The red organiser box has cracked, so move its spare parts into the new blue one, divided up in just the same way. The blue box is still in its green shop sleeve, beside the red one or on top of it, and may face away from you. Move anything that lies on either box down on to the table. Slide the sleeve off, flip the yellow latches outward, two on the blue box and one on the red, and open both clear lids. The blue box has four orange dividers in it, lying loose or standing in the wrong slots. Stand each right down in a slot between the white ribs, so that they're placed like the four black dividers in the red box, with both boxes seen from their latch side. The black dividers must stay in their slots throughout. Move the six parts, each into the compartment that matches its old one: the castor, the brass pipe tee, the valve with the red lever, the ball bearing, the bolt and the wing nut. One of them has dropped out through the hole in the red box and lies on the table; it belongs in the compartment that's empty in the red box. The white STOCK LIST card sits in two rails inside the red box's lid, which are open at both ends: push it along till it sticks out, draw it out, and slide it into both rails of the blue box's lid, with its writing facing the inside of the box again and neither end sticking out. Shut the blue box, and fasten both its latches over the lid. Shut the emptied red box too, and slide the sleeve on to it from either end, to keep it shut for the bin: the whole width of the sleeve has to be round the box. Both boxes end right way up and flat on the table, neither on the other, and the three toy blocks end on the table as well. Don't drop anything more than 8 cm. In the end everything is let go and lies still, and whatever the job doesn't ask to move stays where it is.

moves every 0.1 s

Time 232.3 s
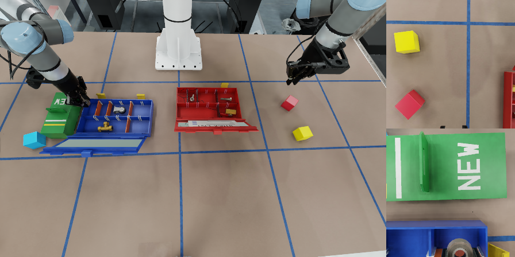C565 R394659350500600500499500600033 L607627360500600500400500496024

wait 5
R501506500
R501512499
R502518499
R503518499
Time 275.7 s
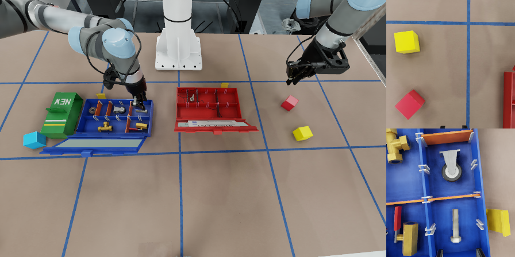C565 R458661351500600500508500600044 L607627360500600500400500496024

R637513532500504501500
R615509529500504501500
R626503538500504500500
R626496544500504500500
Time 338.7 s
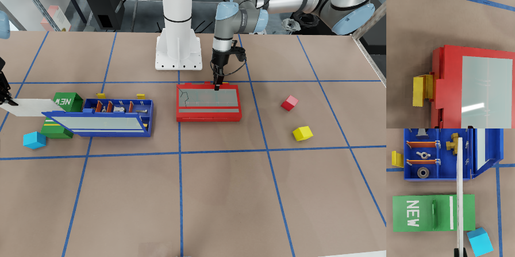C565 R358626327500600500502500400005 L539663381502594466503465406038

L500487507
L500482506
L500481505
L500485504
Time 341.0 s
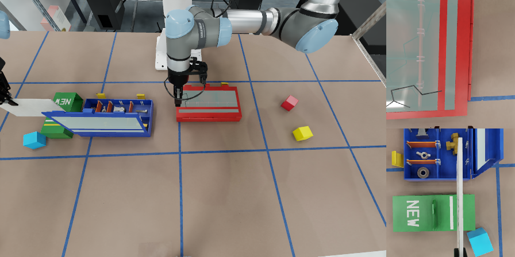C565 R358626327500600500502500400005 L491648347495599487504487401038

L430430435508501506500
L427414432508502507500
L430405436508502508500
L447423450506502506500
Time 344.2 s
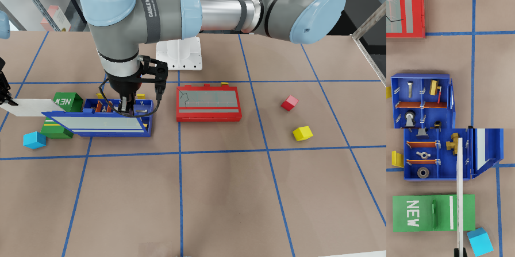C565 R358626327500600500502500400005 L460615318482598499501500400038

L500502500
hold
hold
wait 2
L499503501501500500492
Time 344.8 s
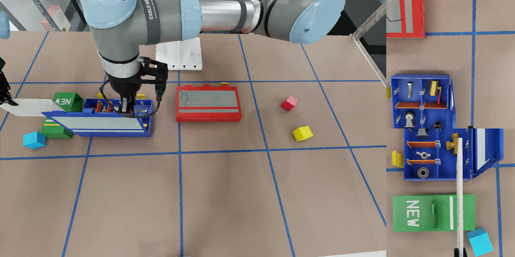C565 R358626327500600500502500400005 L460616318482598499501500400038

L497508501501500500492
L496511502501500500492
L495510502
L495511502
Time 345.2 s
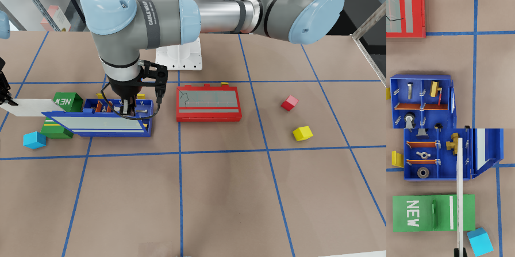C565 R358626327500600500502500400005 L459618319483598500502501400030

L495511502
L496511501
L496511501
L497510500
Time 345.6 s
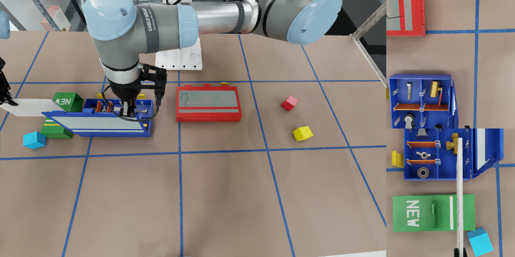C565 R358626327500600500502500400005 L458621319482598500501501400030

L497510500
L498509500
L498509500
L498508500
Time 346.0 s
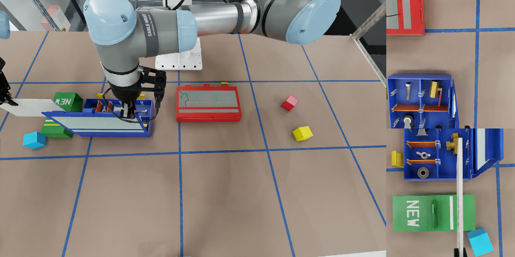C565 R358626327500600500502500400005 L458623319482598500501501400030

L499507500
L499507500
L499506500
L499506500
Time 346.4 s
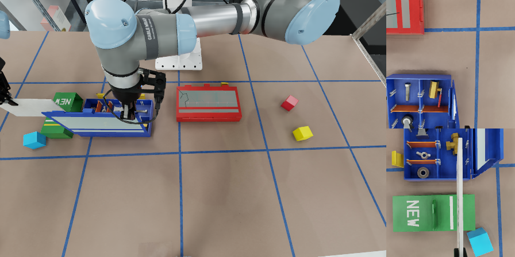C565 R358626327500600500502500400005 L457625319482598500501501400030

L499505500
L499505500
L499505500
L499505500
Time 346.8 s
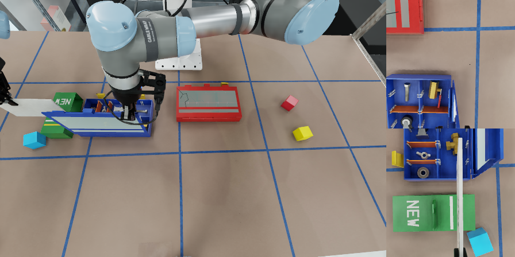C565 R358626327500600500502500400005 L457626319482598500501501400030

L499504500
L499504500
L499504500
L499504500
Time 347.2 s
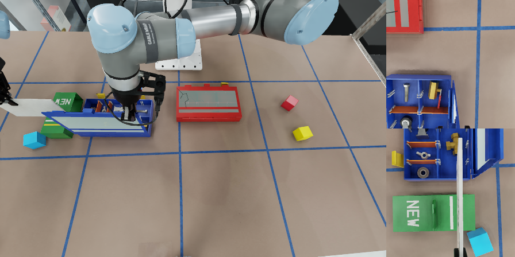C565 R358626327500600500502500400005 L457627319482598500501501400030

L499504501
L500503501
L500502500
hold
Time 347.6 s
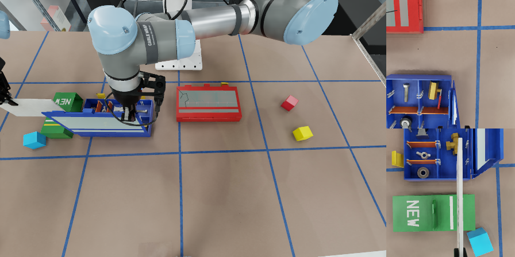C565 R358626327500600500502500400005 L457628319482598500501501400030

hold
L500500500500500500470
L500499500500500500470
L500499500500500500470
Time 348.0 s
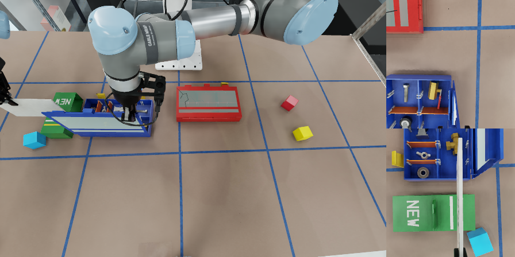C565 R358626327500600500502500400005 L457628319482598500501501400025

hold
L500499500500500500480
L500499500500500500487
L500499500500500500487
L500499500500500500487
R496503497500500499496
R492506494501500497496
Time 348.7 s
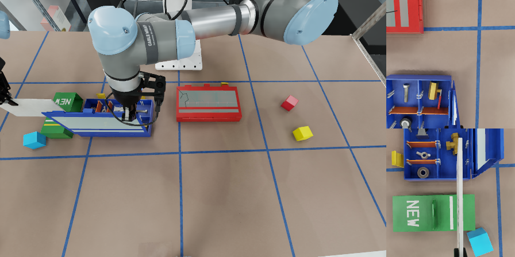C565 R357627326500600500502500400005 L457628319482598500502501400014

R487509491501500496496
R484511489501500495496
R483512489501500495496
R483512489501500495496
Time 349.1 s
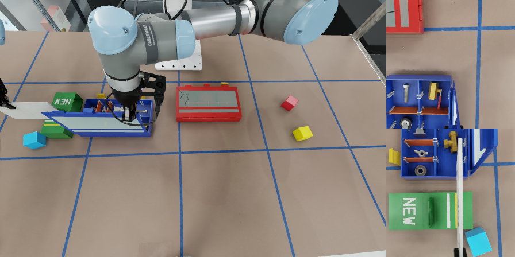C565 R354629324504600501502501400005 L457628319483598500502501400014

R483512489502500495496
R484511490502500495496
R485510490502500496496
R487509491501500496496
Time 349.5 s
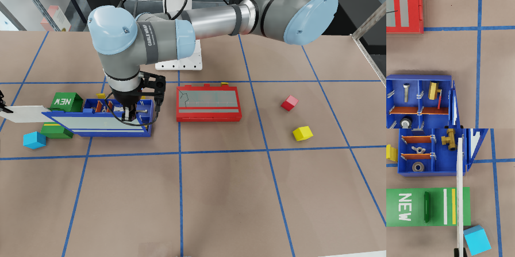C565 R350632322508600503502503400005 L457628319482598500501501400014

R488508491501500496496
R489508492501500497496
R492505494
R494504494
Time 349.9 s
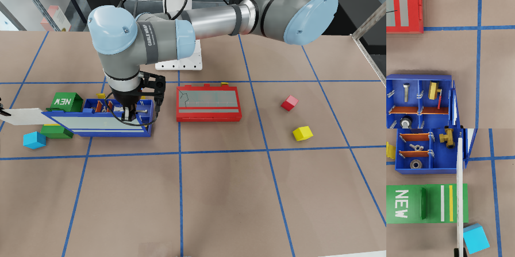C565 R348634320510599504502503400005 L457628319482598500501501400014

R495502493
R496501493
R496501492
R496500492
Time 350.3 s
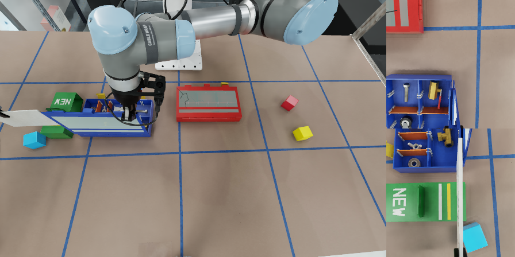C565 R347634319511599504502504400005 L457628319482598500501501400014

R496500493
R497500494
R499500495
R501500497
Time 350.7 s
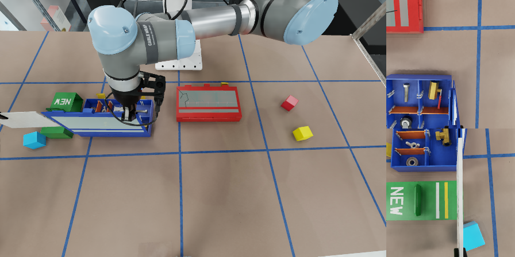C565 R346634317511599504503503400005 L457628319482598500501501400014

R502500498
R503500499
R504500499
R504500500
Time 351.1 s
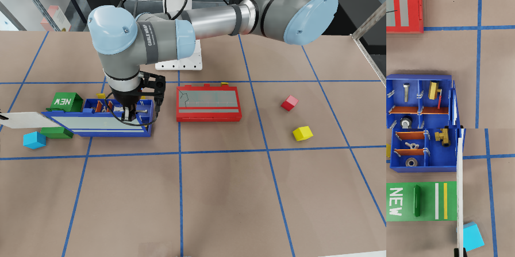C565 R347634317511599504502503400005 L457628319482598500501501400014

R504500500
R504500500
R504499500
R505499499
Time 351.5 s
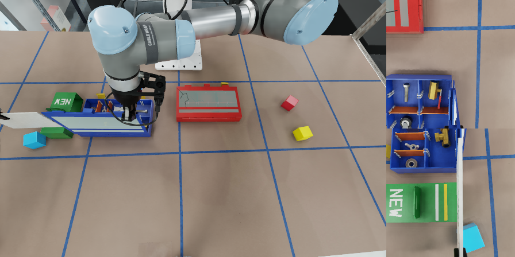C565 R348634317511599504502504400005 L457628319482598500501501400014

R505499499
R505499499
R505499500
R505500500
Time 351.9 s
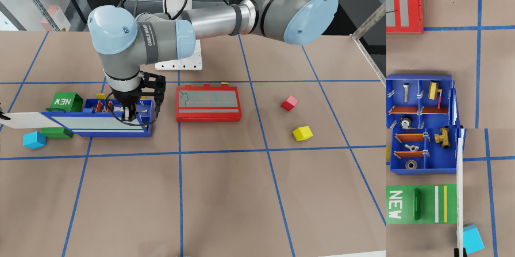C565 R349634317511599504502504400005 L457628319482598500501501400014

R504500500
R503500500
R503499500
R502499499
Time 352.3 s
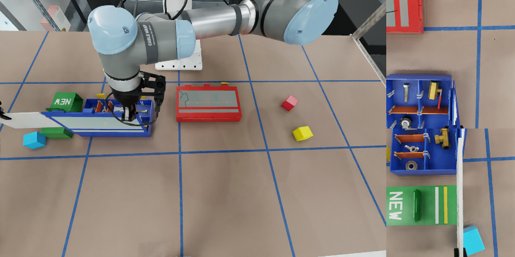C565 R349634317511599504502504400005 L457628319482598500501501400014

R502499499
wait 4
R501500500
R502500500
R503500500
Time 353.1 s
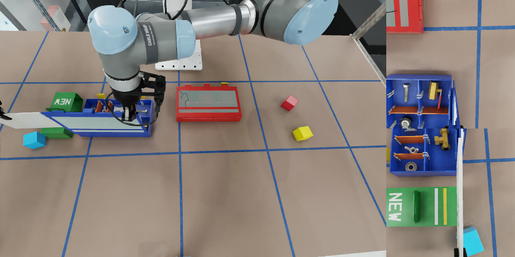C565 R350634317511599504502503400005 L457628319482598500501501400014

R504500500
R505500500
R505501500
R505501500
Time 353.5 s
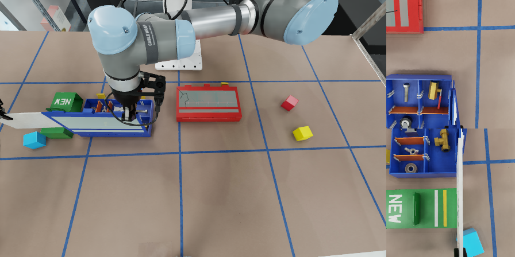C565 R351634317511599504502504400005 L457628319482598500501501400014

R505501500
R505500500
R505500500
R505500500
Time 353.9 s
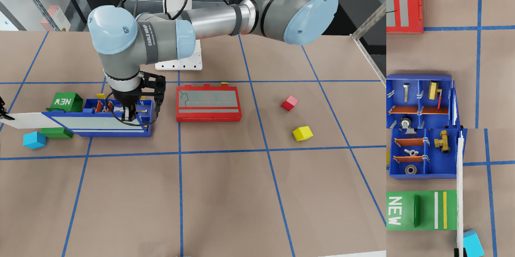C565 R352634317511599504502504400005 L457628319482598500501501400014

R505500500
R504501500
R504503500
R503503500
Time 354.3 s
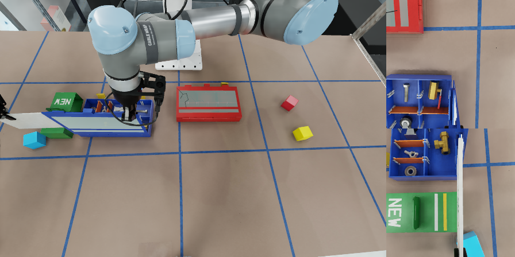C565 R353635317511599504502504400005 L457628319482598500501501400014

R502504500
R501504500
R500504500
R501503500
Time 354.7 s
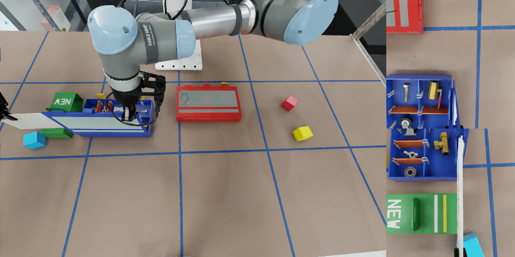C565 R354635317511599504502503400005 L457628319482598500501501400014

R502502500
R502502500
R502502500
R503501500
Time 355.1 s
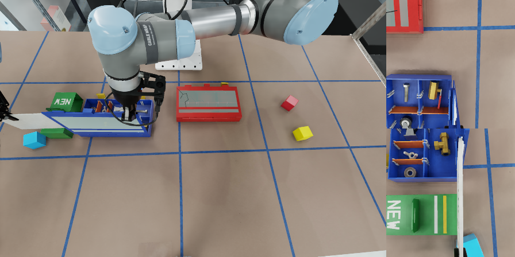C565 R354636317511599504502503400005 L457628319482598500501501400014

R503501500
R503501500
R503500500
R503500500
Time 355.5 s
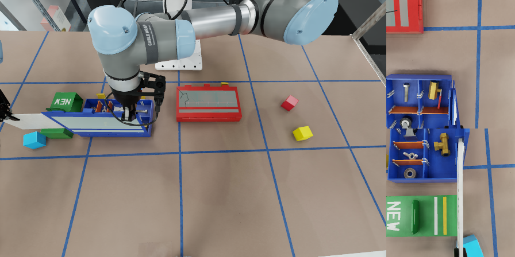C565 R355636317511599504502504400005 L457628319482598500501501400014

R503500500
R504500500
R503500500
R503500500
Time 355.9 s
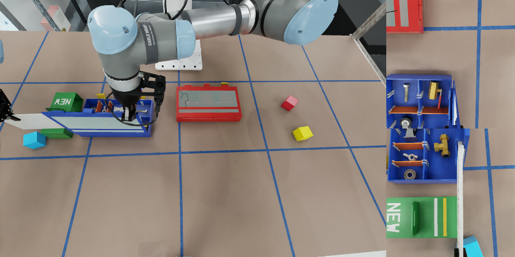C565 R356636317511599504502504400005 L457628319482598500501501400014

hold
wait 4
R503498500499500501496
R506496500499500503496
R509494500499500504496
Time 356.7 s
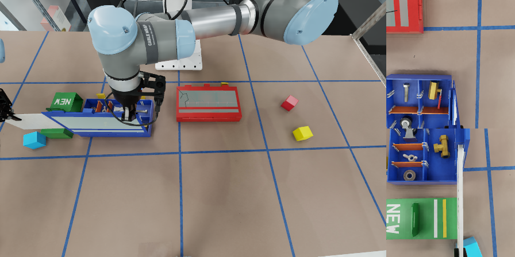C565 R357635317510599503502503400005 L457628319482598500501501400014

R511492500500500505496
R512491501500500506496
R512491501500500506496
R516493501500500505496
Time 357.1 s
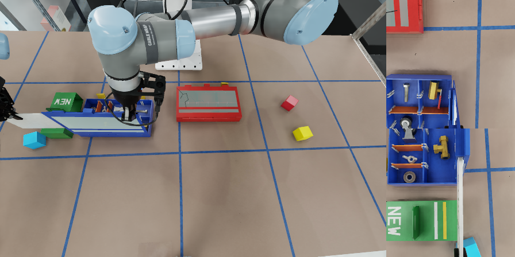C565 R360633317505600503502503400005 L457628319482598500501501400014

R518495501500500504496
R521497500
R523498500
R524499500
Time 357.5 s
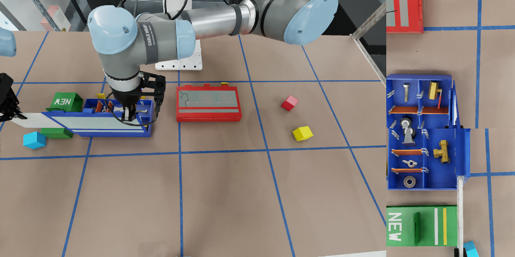C565 R364632317503600503502503400005 L457628319482598500501501400014

R525499501
R522499501
R522500501
R522500501
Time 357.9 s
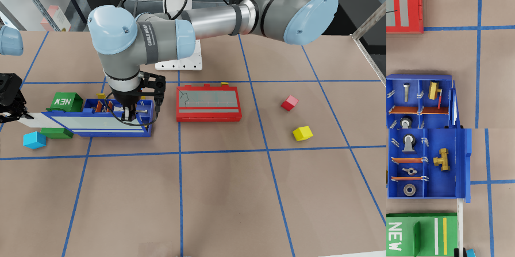C565 R370632317502600503502503400005 L457628319482598500501501400014

R523500501
R524500500
R524499500
R524499500
